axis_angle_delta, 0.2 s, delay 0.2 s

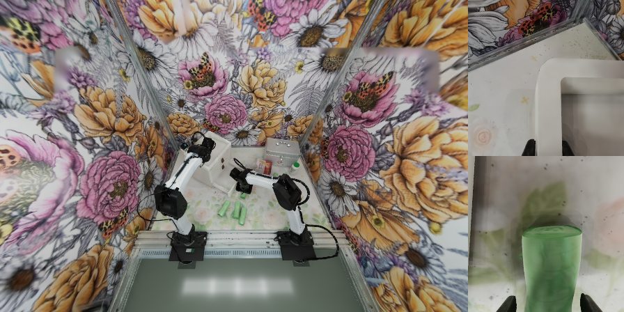R 290 -27 32, 14 -7 -99, -30 -95 3, 51. L 388 306 261, 44 59 -68, 85 -51 11, 17. Camera -128 55 901, 65 -1 -76, -1 -100 1

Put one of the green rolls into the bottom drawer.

right position: 0.4 0.1 -2.5; rotation: 0.80 -0.15 -0.59 1.2; gripper: 5.1
left position: 0.0 0.0 0.0; gripper: 0.3
